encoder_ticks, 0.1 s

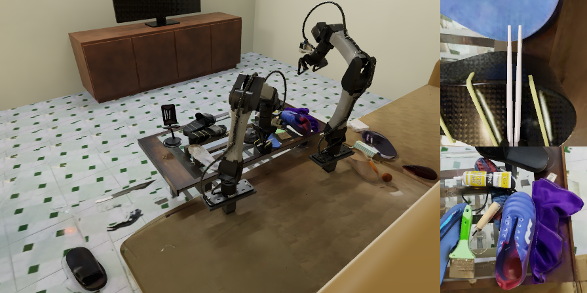R joints -12 78 99 -82 -7 -11, 287 -322 318, 49 2 -87, 1 -100 -1, 93. L joints -58 110 79 -59 0 22, 189 -16 59, 0 0 -100, -98 -17 0, 7. Camera -754 717 826, 73 -39 -56, -47 -88 -1
1906,2937,3176,1113,1967,1922,93,1391,3300,2949,1373,2046,2304,7

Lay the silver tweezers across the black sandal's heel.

1906,2937,3176,1113,1967,1922,93,1391,3300,2949,1373,2046,2304,45
